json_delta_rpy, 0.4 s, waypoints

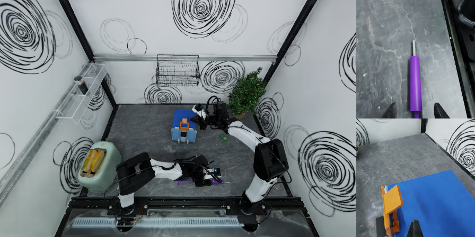R 423 -34 211, 36 82 -44, 91 -41 0, 0. L 127 -135 51, -2 -70 -72, -100 2 0, 40. Camera -126 52 888, 64 0 -77, 0 -100 1

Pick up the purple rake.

{"right": {"rotation": {"roll": 0.0, "pitch": 0.0, "yaw": -0.1}}, "left": {"position": {"x": -0.1, "y": -7.8, "z": -16.9}, "rotation": {"roll": -0.8, "pitch": -0.3, "yaw": 0.4}}}
